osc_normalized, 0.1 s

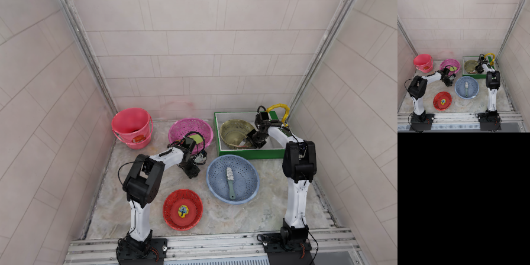R 495 -251 58, 26 21 -94, 71 62 33, 32. L 351 89 24, 13 -27 -95, 85 53 -4, 64. Camera -126 82 909, 65 -3 -76, -4 -100 1

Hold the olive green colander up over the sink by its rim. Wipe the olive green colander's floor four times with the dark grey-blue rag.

[0.000, 0.000, -0.003, 0.000, 0.000, 0.000, 0.52, 0.001, 0.000, 0.004, -0.006, -0.001, -0.003, -0.14]
